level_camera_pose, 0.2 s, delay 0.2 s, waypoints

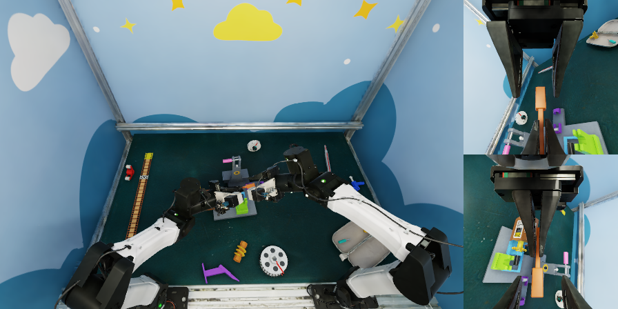R 81 660 404, -79 56 27, -24 -67 70, 44. L 35 679 400, 88 15 45, 24 67 -70, 5. Camera 906, 1 78 63, 100 -2 0
R520665351421556527476433570044 L509670350588515545524567430005

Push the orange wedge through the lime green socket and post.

R520668351423558527475434571044 L509670350588515545524567430000
